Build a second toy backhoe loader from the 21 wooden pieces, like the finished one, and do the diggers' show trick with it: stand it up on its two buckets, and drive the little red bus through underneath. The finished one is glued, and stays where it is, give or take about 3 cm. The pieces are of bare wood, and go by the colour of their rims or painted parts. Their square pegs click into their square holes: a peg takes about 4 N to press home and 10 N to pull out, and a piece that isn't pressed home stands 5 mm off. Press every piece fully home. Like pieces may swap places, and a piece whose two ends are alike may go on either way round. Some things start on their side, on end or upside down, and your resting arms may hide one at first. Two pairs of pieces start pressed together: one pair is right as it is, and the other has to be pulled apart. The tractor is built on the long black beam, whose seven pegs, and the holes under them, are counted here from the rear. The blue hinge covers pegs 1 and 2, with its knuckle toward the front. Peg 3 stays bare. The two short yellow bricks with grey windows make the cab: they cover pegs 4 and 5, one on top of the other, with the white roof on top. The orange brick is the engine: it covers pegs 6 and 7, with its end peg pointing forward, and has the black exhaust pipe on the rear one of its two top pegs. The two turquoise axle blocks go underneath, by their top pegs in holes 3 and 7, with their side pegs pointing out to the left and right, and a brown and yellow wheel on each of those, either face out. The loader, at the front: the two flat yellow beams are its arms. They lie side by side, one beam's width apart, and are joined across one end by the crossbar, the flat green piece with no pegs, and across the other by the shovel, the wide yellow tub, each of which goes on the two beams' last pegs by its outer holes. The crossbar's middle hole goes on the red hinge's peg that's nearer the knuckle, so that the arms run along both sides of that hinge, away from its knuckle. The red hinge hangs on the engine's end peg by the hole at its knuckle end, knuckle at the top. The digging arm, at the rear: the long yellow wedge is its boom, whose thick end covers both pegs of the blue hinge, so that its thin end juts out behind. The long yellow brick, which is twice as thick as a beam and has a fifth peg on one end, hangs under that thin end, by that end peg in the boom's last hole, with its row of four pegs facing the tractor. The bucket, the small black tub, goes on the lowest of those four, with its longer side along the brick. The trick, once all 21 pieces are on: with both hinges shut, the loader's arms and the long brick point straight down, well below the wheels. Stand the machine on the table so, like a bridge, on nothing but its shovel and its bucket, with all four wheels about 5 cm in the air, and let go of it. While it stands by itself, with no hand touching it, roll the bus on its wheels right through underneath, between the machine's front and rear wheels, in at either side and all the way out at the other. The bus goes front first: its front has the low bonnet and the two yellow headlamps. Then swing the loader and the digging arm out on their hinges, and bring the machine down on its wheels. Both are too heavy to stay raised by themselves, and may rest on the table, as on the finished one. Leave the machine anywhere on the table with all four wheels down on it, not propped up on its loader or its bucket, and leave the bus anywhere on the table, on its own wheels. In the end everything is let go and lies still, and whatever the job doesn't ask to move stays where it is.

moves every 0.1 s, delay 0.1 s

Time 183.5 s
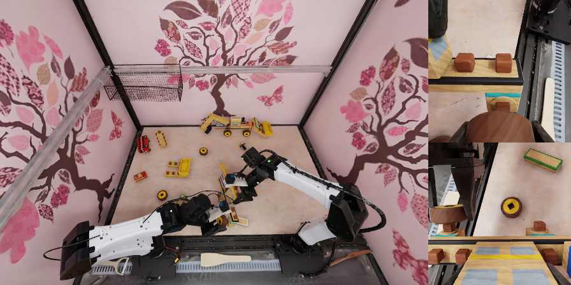C551 R521681324435571473478517596063 L511691300573568504522482404051

L502496500501501499490
L502496500
L502496500
L502496500
L502496500
L502496500
L502496501
L502496501
L502497501
L501498500
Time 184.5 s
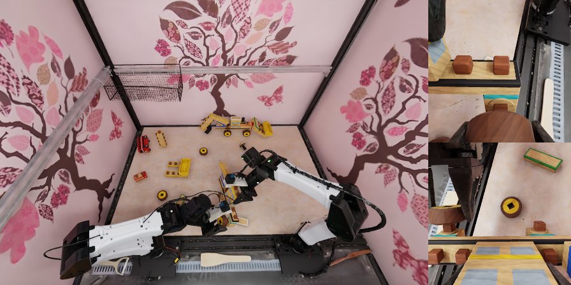C551 R521681324435571473478516596063 L512690300573568504522483404051

hold
hold
L500500501
hold
L500500501
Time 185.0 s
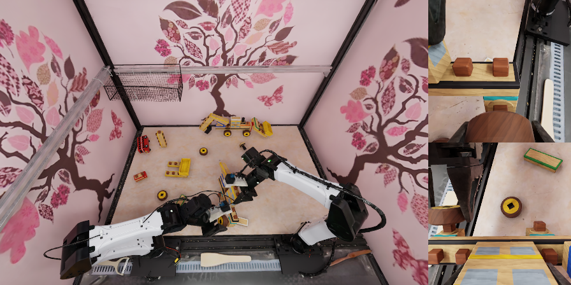C551 R521681324435571473478516596063 L512690300574568504521483404051

hold
L501500499
L501500498
L501500499
hold
L501500500
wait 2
L501500500
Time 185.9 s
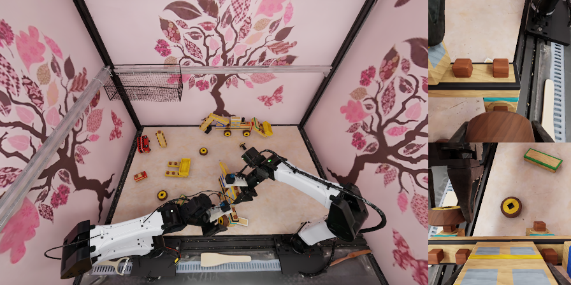C551 R521681324435571473478516596063 L512690300574568504521484404051

hold
L501501500
L501501500
L502501500
hold
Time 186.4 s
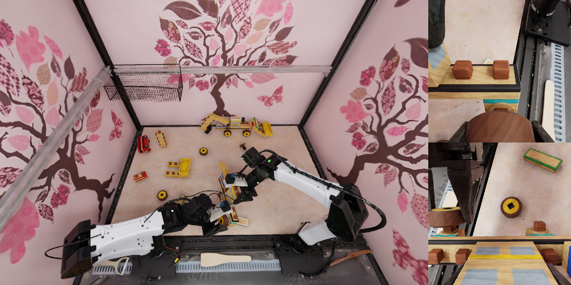C551 R521681324435571473478516596063 L513690301574567504521484404051

hold
hold
L501500499
L502501499
L502501499
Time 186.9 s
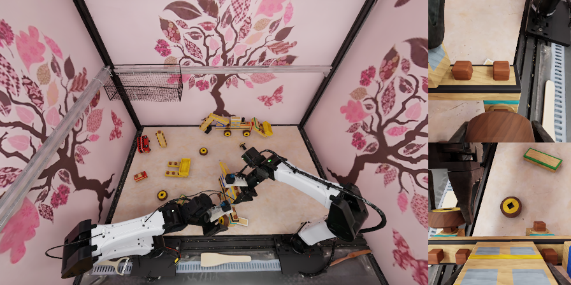C551 R521681324435571473478516596063 L513690301574568504521483404051

hold
hold
L501500501
L502501501
R499499500 L506500502
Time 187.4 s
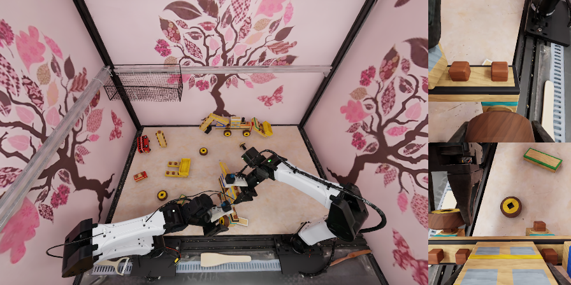C551 R521681324435571473478516596063 L513691300574568504521483404051

R498499500 L509500502501500498490
R497497499499500502490 L507500502
R495496498 L504500502501499499490
R493493498499499504490 L504499502
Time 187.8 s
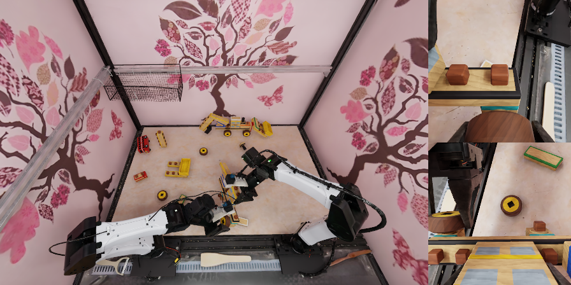C551 R521681324436572473478516596063 L514691300573568503521482404051

R491491498498499505490 L504499502
R489489498498499507490 L504498503502500498490
R487486498498500509490 L504498503
R487486498498500509490 L504498503
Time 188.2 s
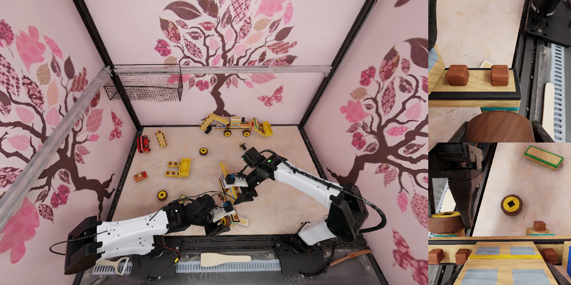C551 R522681324436572473478516596063 L515692300573568503521482404051

R488486498498500508490 L504498503
R488487499498500508490 L503498503
R488487499497500508490 L503498502
R488488499497500508490 L502498502
